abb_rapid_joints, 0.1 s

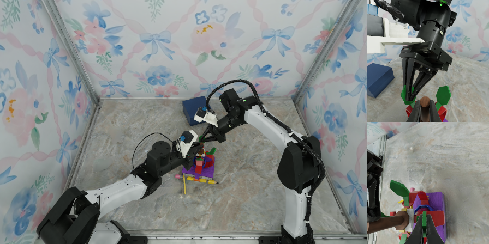R joints 25 118 107 -65 -47 -42, 351 -4 176, -16 74 -66, 92 -13 -37, 3. L joints -38 76 34 33 15 3, 299 14 212, 59 -79 -16, -80 -60 0, 12. Camera -119 70 881, 62 0 -78, 0 -100 0
T_ROB_R: MoveAbsJ [25.0,118.0,107.4,-64.8,-47.1,-41.8], vmax, fine, tool0;
T_ROB_R: g_MoveTo 3.3;
T_ROB_L: MoveAbsJ [-38.5,75.6,34.2,32.7,15.0,2.9], vmax, fine, tool0;
T_ROB_L: g_MoveTo 12.2;

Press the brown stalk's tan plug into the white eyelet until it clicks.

T_ROB_R: MoveAbsJ [25.1,117.9,107.3,-65.0,-47.7,-41.7], vmax, fine, tool0;
T_ROB_R: g_MoveTo 0.0;
T_ROB_L: MoveAbsJ [-38.5,75.0,35.3,29.6,15.0,2.6], vmax, fine, tool0;
T_ROB_L: g_MoveTo 25.9;
